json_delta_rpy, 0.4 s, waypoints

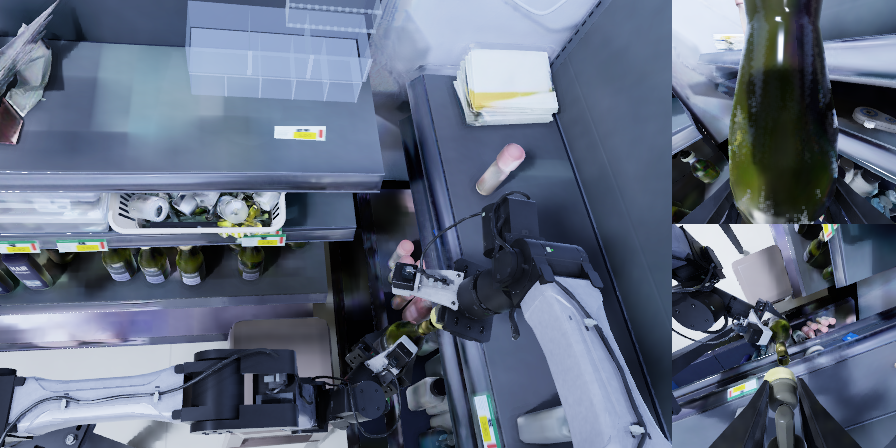R 302 -227 132, 8 11 -99, 100 0 8, 29. L 305 -223 -94, 86 -48 -18, -49 -87 -7, 66. Camera 4 0 828, 48 -4 -88, 25 -95 18

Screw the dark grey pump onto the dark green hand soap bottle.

{"right": {"position": {"x": 3.5, "y": 1.2, "z": -35.0}, "rotation": {"roll": 2.0, "pitch": -0.1, "yaw": -2.5}, "grip": 0.00}, "left": {"position": {"x": 0.3, "y": -1.1, "z": 2.0}, "rotation": {"roll": -0.1, "pitch": 0.1, "yaw": 0.1}, "grip": 0.27}}
